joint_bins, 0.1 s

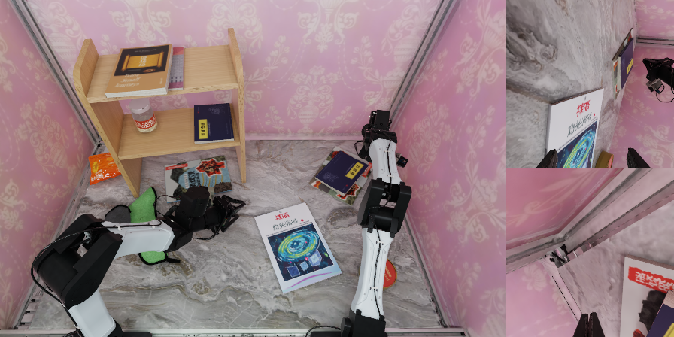R joints -14 152 144 -44 12 109, 621 -504 69, 51 -36 -78, -61 49 -63, 0. L joints -36 102 48 24 17 -81, 353 -13 92, 50 -72 -48, 28 -38 88, 53. Camera -121 -53 877, 63 0 -78, 0 -100 0

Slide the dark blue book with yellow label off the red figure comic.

128 127 126 129 128 128 0 128 128 128 128 128 128 149
